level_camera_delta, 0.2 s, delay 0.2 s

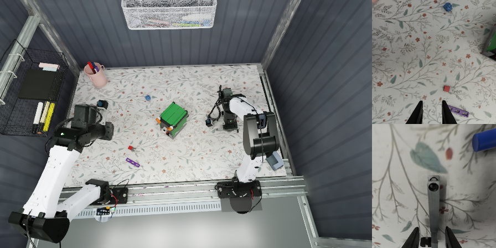R 224 937 463, 14 99 0, -5 1 100, 31. L -318 758 375, 9 83 56, 99 0 -17, 22. Camera 965, 0 89 46, 100 0 0

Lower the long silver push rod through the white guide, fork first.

R499511502499500500501 L500500500500500500501
